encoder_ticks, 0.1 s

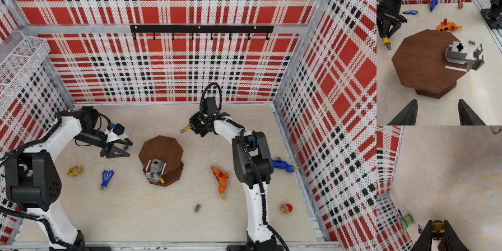R joints 17 128 98 -21 -21 66, 530 -87 80, 48 50 -72, -48 -54 -69, 15. L joints -1 107 87 -72 56 92, 337 159 177, -4 -83 -55, -100 4 0, 49. Camera -124 -61 876, 64 -1 -77, -1 -100 1
2238,3500,3161,1811,1815,2803,15,2034,3260,3036,1223,2686,3100,49

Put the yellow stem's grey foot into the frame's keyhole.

2278,3323,3045,1845,1790,2602,0,2038,3261,3038,1220,2685,3102,49
